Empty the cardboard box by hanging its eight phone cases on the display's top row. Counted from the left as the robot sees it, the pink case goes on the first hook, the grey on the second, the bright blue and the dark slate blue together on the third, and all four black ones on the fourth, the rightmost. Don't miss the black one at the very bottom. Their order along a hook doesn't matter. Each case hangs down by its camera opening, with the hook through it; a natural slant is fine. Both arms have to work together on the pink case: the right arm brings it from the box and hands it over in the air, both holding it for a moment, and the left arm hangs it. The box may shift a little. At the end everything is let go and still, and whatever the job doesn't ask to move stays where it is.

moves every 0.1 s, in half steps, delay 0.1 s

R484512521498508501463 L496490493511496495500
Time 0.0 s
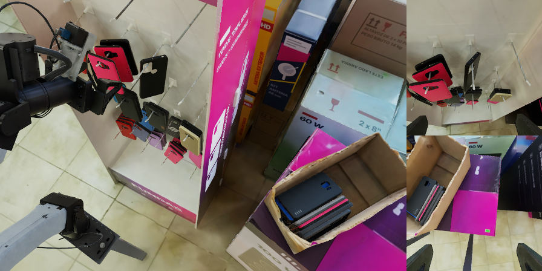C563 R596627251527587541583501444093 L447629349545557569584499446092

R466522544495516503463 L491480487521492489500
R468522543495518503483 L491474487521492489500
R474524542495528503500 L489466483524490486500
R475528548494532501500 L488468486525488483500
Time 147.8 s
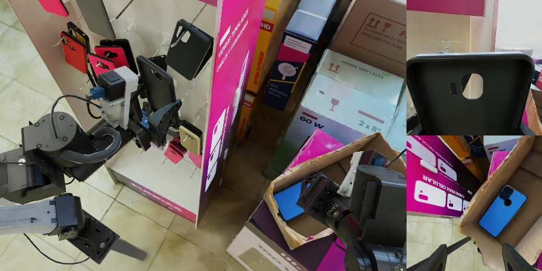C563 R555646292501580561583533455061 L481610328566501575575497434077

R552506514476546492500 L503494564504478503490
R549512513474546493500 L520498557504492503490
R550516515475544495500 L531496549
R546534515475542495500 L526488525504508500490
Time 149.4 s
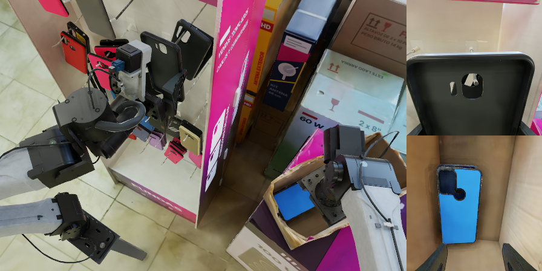C563 R565673292513599509548502412061 L483611343554502584584498446077

R526506512496510497500 L501494497
R524502512498508496500 L501494497
R522496513501508497500 L499496498
R521492512503506496500 L499496498
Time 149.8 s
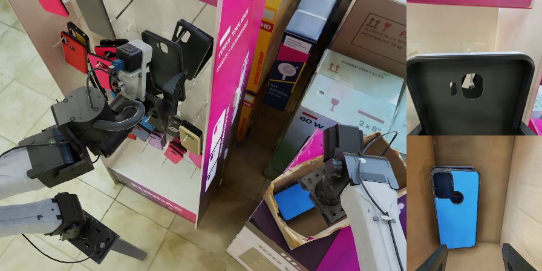C563 R565675293513599507546500411061 L484611342555501583583499445077

R521490512503504496500 L499496498
R521492512 L499496498
R521492512 L499496498
R521492510 L499496498
R521492510 L499496498
R521492510 L499496498
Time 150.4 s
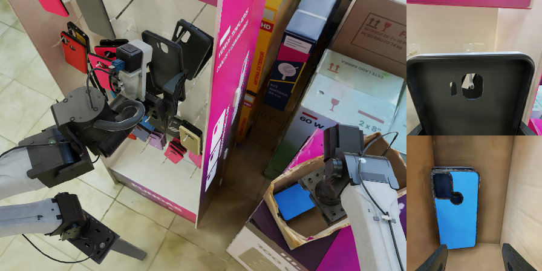C563 R566675293513599507545500411061 L484611342555501583583499445077

R521492510 L499496498
R521492510 L499496498
R516492510 L499496498
R510496506 L497496499
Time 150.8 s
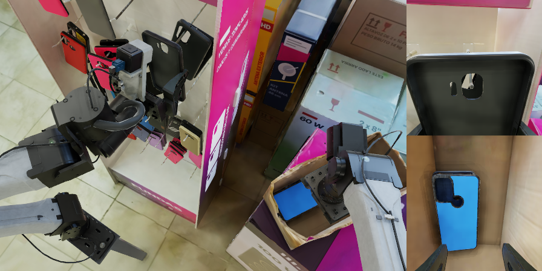C563 R567675294513599508544501410061 L484611342555501583583499445077

R506498504
R507498501
R507498501
R506498499
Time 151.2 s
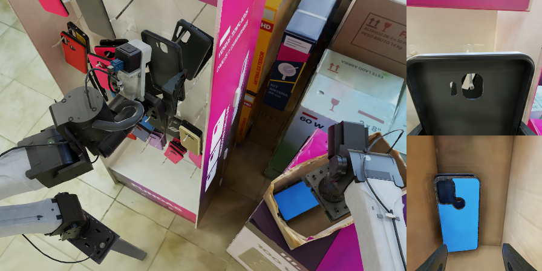C563 R567675294513599508544501410061 L484610342555501583583499445077

R507498501
R507498501
R507498501
R507498501
R507498501
R504498500
R504500500
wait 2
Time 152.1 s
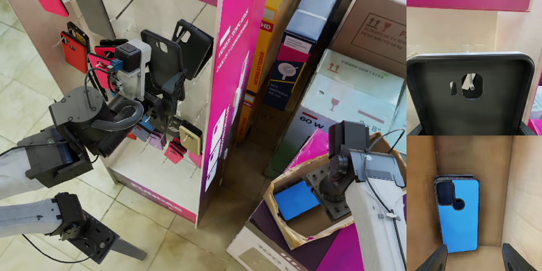C563 R568674294514599508544501410061 L483610342555501583583499445077

R513514512505500502500 L504504503
R522530522513502507500 L505508506499500503490
R527546527514500511500 L507512510
R520562517511498517500 L510516511497500504490
R503554501504496516500 L511516508
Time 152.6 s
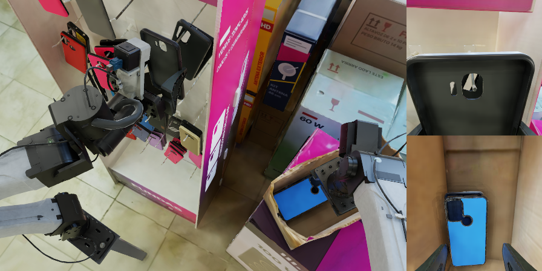C563 R574676300514598517541510409061 L483610343555500583583499445077

R497552499502496517500 L513516507
R496546506505494515500 L511514508497502504490
R499548507505496515500 L512516510
R494542496500496513500 L510514506
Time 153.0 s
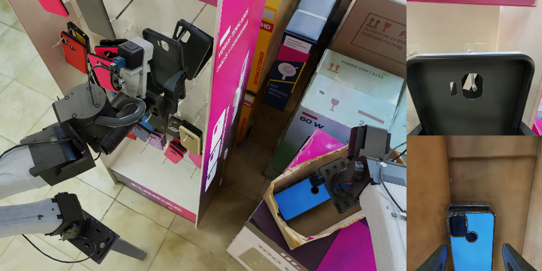C563 R577681303509597523541517410061 L484611344555501583583500445077

R489540492497496513500 L512514505
R487538493498496510500 L511512508
R489540492496496511500 L512516510
R488540490496496511500 L511516508
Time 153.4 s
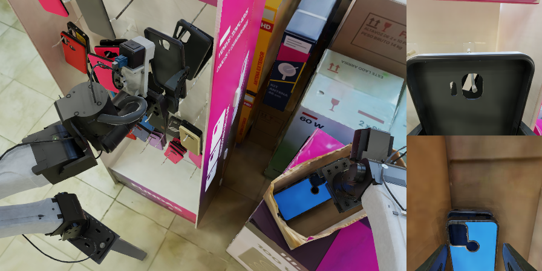C563 R578685304506597524540520411061 L484612345556502583583500444077

R487538488494496510500 L511516508
R487538487493496508500 L512516510
R486538485493498508500 L513518512
R486532485495498507500 L511518508
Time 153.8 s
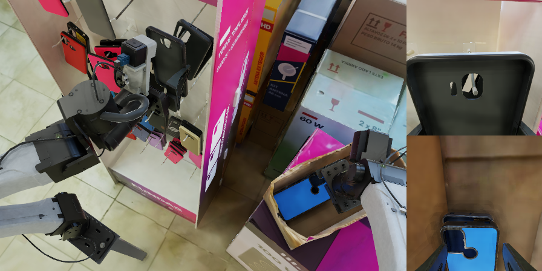C563 R578688304505597523540519411061 L485612346556501583583500444077

R487526487495498507500 L509516504
R486522489496498506500 L506514504
R486522489496498506500 L506514504
R486520489496498506500 L506514504
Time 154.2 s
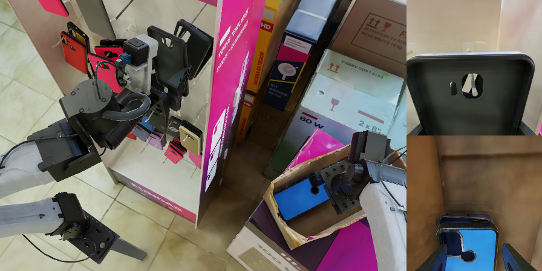C563 R578689304505597522540519410061 L485612346556502583583500444077

R486520489496498506500 L506514504
R486520489496498506500 L506514504
R486520489496498506500 L506514504
R486520489496498506500 L504512503
R488516490496498506500 L503508501
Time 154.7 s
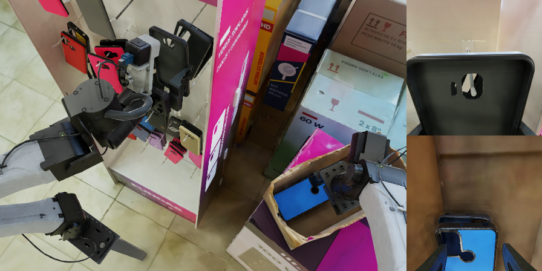C563 R578690303504598522540518410061 L486613347556502583583500444077

R491510496 L501508502
R495504498 L502508499
R496504497 L502508499
R496502497 L502508499
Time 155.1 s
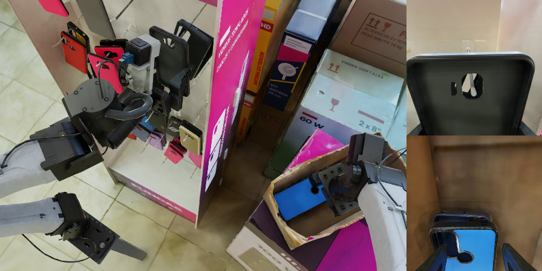C563 R577691303502598521540518410061 L486613347556502583583500444077

L502508499
R498502496 L502508499
L502508499
R498502496 L502508499
R498502496 L500508500
L500508500
L500506500
L500508500
L500506500
L500508500
R498504501 L504510507
R498508501 L506512513
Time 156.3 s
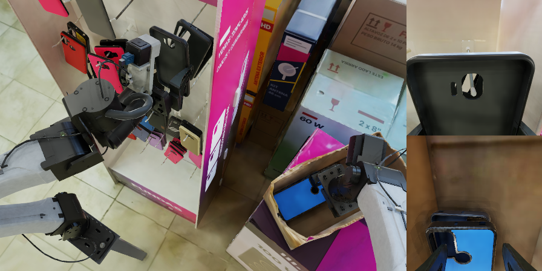C563 R576692302502598520541518410061 L486613347556502583583500444077

R498512501498500501500 L508514516
R496512502496500500500 L509514518
R496512502 L511512521
R497506504 L512510523
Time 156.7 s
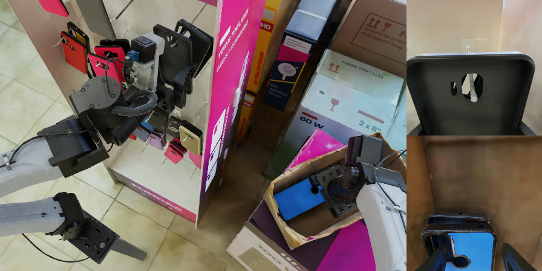C563 R576693302501598520541517410061 L487614349555502583583500445077

R498500505 L512506523
R498498505 L512500519
R498498505 L511494517
R498498505 L510488515
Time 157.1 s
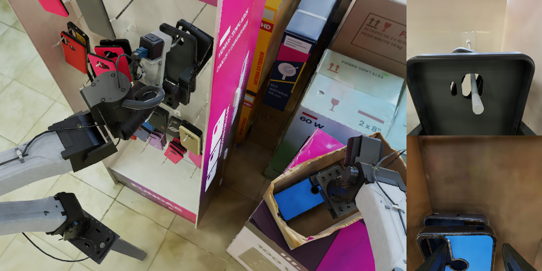C563 R576694302501598519541517410061 L490618353555505583583501445077

R498498505 L508484516
R500496504 L508482516
R500494504 L507484514
R501492506 L504484509
